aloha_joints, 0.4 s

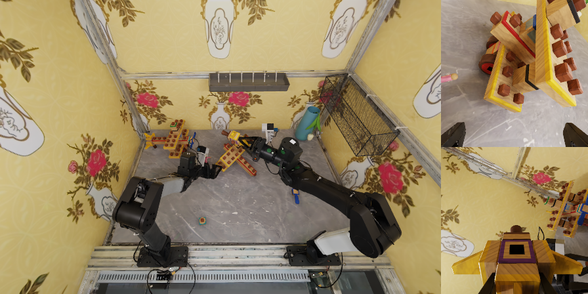R joints 28 81 52 33 -30 69, 351 -22 335, 53 85 4, 35 -17 -92, 30. L joints -18 94 41 20 26 -13, 381 106 115, 58 -65 -49, -49 -76 42, 88. Camera -141 58 882, 65 1 -76, 0 -100 -2
[-0.315, 1.639, 0.719, 0.344, 0.455, -0.224, 1.00, 0.491, 1.417, 0.900, 0.571, -0.515, 1.200, 0.34]

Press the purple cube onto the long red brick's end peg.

[-0.376, 1.680, 0.514, 0.888, 0.353, -0.007, 1.00, 0.491, 1.419, 0.900, 0.571, -0.515, 1.200, 0.00]
